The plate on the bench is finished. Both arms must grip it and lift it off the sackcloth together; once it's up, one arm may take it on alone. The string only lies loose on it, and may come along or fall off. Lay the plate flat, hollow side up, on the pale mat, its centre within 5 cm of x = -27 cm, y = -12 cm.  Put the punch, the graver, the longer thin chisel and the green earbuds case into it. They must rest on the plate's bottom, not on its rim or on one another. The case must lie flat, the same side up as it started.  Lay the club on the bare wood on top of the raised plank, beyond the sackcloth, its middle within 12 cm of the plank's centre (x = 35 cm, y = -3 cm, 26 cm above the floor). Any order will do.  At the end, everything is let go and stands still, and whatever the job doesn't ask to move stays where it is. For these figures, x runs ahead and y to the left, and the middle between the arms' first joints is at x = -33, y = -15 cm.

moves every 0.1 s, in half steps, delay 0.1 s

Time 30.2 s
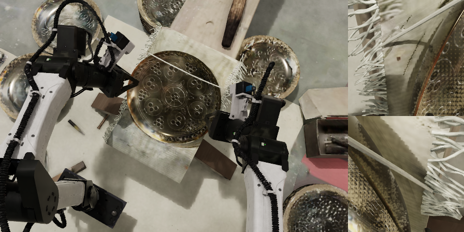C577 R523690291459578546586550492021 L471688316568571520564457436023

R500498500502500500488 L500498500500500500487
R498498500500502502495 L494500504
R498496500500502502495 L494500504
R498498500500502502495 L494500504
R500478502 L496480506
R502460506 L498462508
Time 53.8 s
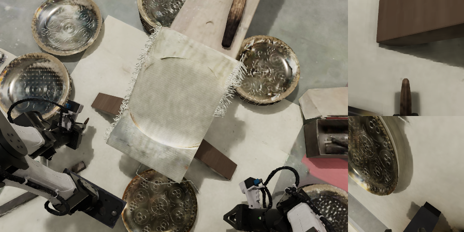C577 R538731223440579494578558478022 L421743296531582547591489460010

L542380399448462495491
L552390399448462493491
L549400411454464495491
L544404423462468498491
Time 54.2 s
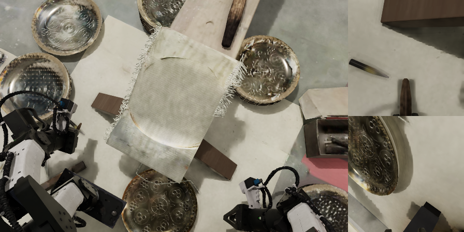C577 R538731223440579494578558478022 L423723287519591537596490474010

L542412429468468500491
L540414432472470502491
L540416436476472503491
L541416438480474505491
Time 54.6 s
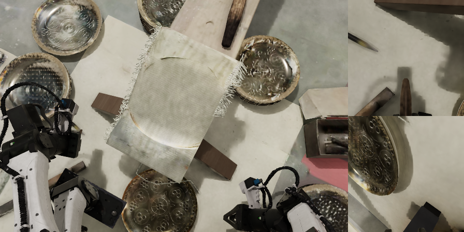C577 R538731223440579494578558478022 L429710279513595527598491483010

L547418437482476507491
L551422437484476507491
L555430437486478507491
L557438439488478505491
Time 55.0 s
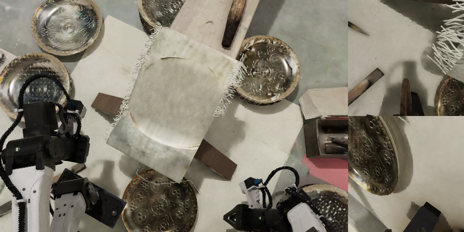C577 R538731223440579494578558478022 L438698273509597521599494484010

L559452439492480504491
L561462440494480502491
L534472458498476500491
L532480460502474498491
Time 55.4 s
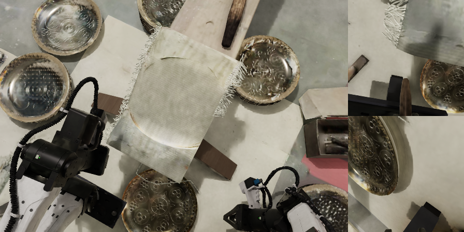C577 R538731223440579494578558478022 L450693265507599514597496476010

L538486462504476498491
L557488453506490496491
L557496453508488492491
L556502455509484489491
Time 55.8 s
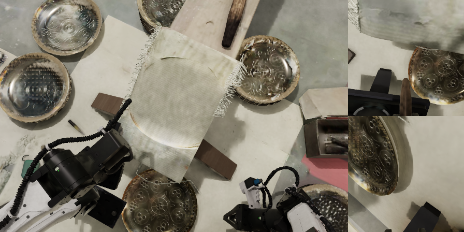C577 R538731223440579494578558478022 L459692257507599513596496472010

L558512457509484487491
L545512473507480488491
L543524476509480485491
L546532471509484483491
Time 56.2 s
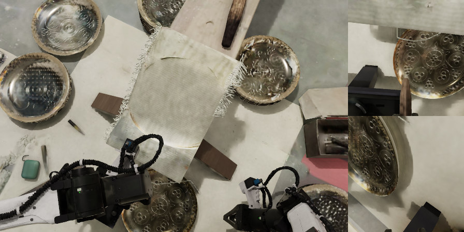C577 R538731223440579494578558478022 L467694248509599513594496467010

L556540459511494483491
L548530471509490483491
L549532475511490479491
L550538471511492475491
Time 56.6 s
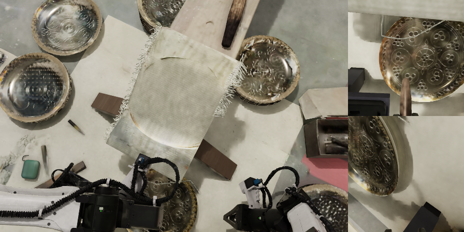C577 R538731223440579494578558478022 L474700241512598516592495462010

L550548461511498473491
L544536471509494475491
L549538473509494473491
L552540471508496471491
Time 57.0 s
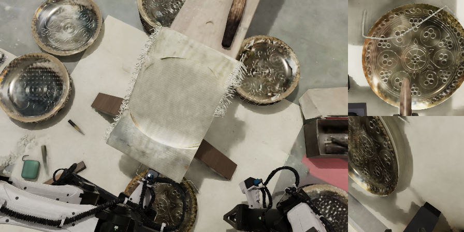C577 R538731223440579494578558478022 L479708234517597520590493457010

L552552461510500471491
L544540471509498473491
L548538471506498470491
L550542469508500467491
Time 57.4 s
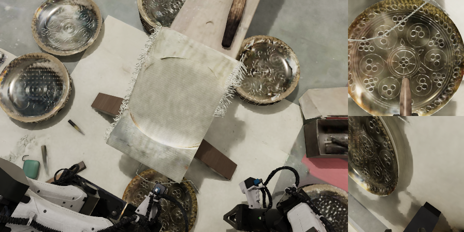C577 R538731223440579494578558478022 L483718228523594524587491451010

L548556463510504467491
L542542472506502470491
L545540473504502466491
L549544473506504464491
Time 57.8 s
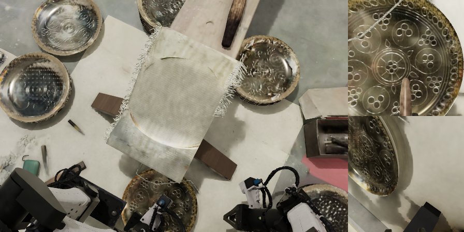C577 R538731223440579494578558478022 L487728223531591527582489444010

L544560469510508463491
L539544476506504468491
L539538482502502466491
L539534484500500466491
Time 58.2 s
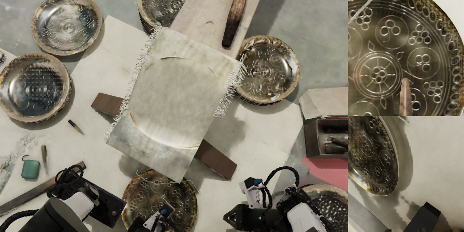C577 R538731223440579494578558478022 L489739219540587530576487436010

L530540492502500472491
L524534495503500476491
L526512495499498476491
L522506495497496480491
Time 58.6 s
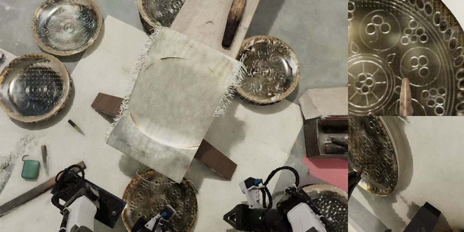C577 R538731223440579494578558478022 L491748218546583532573485434010

L516504501499496484491
L510508507501494488491
L506508508501494490491
L508504508501494490491
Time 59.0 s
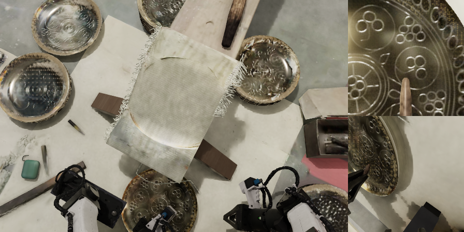C577 R538731223440579494578558478022 L492752218548582531573483433010

L510502505501496490491
L510502505501496490491
L510502503501496490491
L512496503501494488491
